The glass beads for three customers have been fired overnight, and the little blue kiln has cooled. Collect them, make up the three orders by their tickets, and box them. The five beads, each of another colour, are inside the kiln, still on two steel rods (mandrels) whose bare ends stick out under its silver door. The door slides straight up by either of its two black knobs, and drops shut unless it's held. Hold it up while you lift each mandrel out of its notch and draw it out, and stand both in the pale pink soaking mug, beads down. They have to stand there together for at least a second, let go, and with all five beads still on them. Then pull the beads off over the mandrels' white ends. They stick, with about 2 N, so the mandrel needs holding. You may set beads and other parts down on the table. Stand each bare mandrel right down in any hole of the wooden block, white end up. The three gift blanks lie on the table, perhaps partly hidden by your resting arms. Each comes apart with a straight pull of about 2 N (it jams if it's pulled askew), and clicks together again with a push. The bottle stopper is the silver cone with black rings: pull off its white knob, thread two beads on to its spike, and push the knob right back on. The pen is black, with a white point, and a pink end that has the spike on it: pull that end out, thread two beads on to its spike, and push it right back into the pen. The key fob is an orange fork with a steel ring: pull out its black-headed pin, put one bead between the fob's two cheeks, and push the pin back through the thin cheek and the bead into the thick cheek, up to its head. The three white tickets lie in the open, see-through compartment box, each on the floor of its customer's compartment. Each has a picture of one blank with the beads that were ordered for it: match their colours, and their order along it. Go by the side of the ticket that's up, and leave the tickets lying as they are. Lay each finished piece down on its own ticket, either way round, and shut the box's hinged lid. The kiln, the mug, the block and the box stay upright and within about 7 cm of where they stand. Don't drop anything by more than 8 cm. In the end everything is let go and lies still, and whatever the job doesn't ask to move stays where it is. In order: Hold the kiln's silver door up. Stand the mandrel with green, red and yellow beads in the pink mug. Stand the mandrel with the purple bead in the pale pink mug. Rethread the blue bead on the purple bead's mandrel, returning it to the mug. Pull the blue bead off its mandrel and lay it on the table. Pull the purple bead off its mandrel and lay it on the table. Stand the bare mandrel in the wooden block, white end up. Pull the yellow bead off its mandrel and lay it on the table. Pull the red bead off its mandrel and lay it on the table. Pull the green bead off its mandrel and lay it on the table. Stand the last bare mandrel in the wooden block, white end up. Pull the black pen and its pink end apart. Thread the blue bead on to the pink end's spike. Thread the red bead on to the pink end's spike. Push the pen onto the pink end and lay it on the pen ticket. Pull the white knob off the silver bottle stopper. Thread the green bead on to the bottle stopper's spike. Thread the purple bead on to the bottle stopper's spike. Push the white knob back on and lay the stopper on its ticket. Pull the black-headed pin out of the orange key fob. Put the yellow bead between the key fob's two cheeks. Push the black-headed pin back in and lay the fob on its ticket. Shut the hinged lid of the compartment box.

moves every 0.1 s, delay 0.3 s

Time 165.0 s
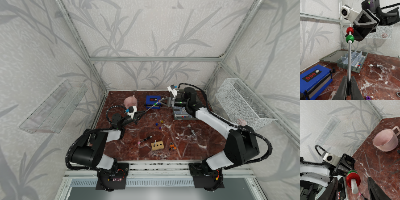C550 R521629352403514519523575561044 L498645341591489539540500408006

hold
hold
R500502500
hold
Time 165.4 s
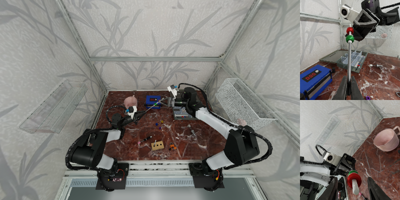C550 R521629351403514519523575562044 L498645341591489539539500408006

R500502500
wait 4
R500502500
R499503501
R499504501
R499504502499501499500
R499504502499501499460
R499504502499501499460
R499504502499501499477
R499504501499500500481
R499503501499500500481
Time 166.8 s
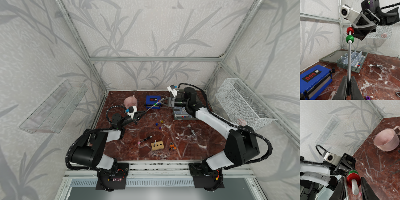C550 R521629351403514519523576561020 L498645341591489539539501408006

R499503501499500500481
R499503503498501499490
R499502504497502499490
R500500505495503498490
R501498506494504497490
R504496507492505496490
R507494508490507496490
R509493509489508496490
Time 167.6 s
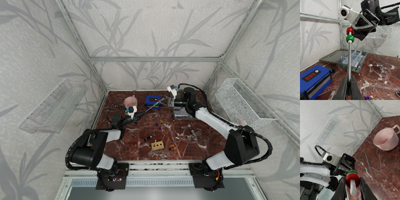C550 R521629351403517519525578558020 L498645341591489539539500408006

R512491510489510495490
R513491510490510495490
R515490510490510495490
R517488510491510495490
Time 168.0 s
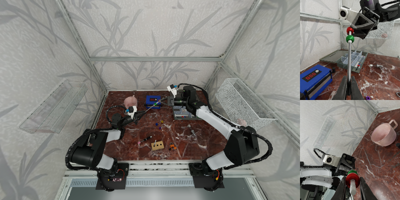C550 R522629352405522521530582549020 L498645342591489540540500408006

R519487511492510495490
R522485512494509496490
R525483515495509497490
R528481517497509498490
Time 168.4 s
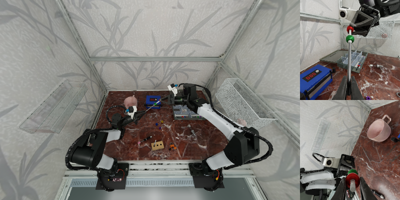C550 R523628353407530522536585538020 L498645341591489540540500408006

R529481520499509499490 L498502501
R530481523502509499490 L497503502
R529481524504509500490 L496504503
R530479526506510500490 L495504504
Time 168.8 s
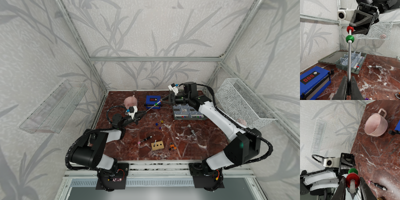C550 R525627351409535520540587529020 L500644340592488538538501408006

R532479527506510500490 L494504504
R533477529507511500490 L494505504
R534476530507511499490 L493505504
R534477530508512499490 L493507504
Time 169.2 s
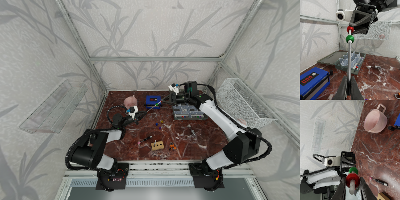C550 R525626350409537517540588526020 L500644340592488537537501407006

R534477530509512500490 L492507504
R533478529509512500490 L492508503499498501495
R533478530510512500490 L492508503498497501495
R533478530510512500490 L492509504498497501495
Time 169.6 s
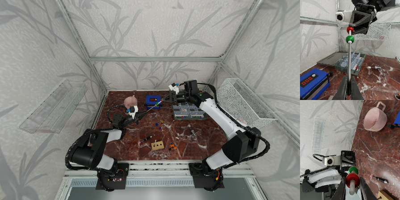C550 R526626350409538516541588524020 L501643340592487537537501407006

R532479530510512500490 L492509504498497502495
R532479530510512500490 L492509504498498502495
R532478531510512500490 L492509504498498502495
R532478530510512500490 L491509504498497502495
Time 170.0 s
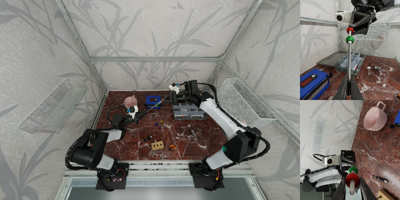C550 R526626350409538516541588524020 L501643340592487536537501407006

R524483528510513501490 L491510504498497502495
R516488525511513501490 L491511504497497502495
R509493522511513502490 L491512504497497502495
R503496517511512502490 L491512503497498502495
R497497511510510502490 L494508502
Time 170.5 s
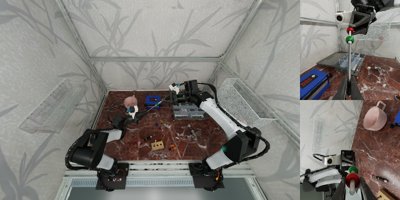C550 R526626352409537518541588524020 L500644341592488538538500407006

R490500505508507502490 L497505502
R490500505507506502490 L498504501
R491500504506504501490 L500503501
R494498504505503501490 L501503502
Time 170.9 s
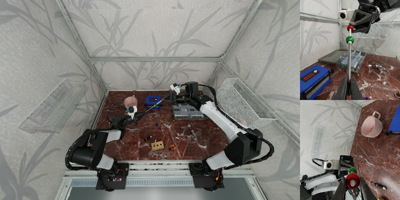C550 R526628353410535527542587525020 L498645341591489539539499408006

R496497503505502501490 L502503501499500500495
R498494504507501501490 L501505501
R500490505509501502490 L501505501498500501495
R502486507511500502490 L500506500497500501495
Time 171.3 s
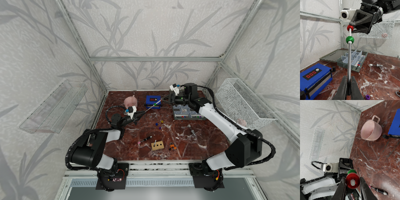C550 R525628354411534530542587525020 L497646341591490540540499408006

R504484509514500503490 L500508500496500501495
R506482509515499504490 L500508500496500501495
R508480510518498504490 L500509500495500501495
R509479509519497504490 L500509500495500501495
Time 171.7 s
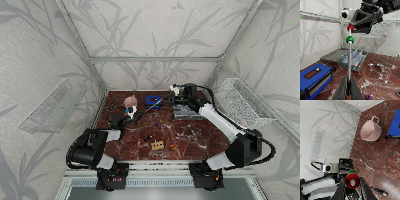C550 R525629355411533530542587526020 L497646342591490540540499408006

R511478510520497504490 L500509500495500501495
R513477511520497505490 L500509500495500501495
R514476512520497505490 L499509501495500501495
R514476513520497505490 L499509501495500501495
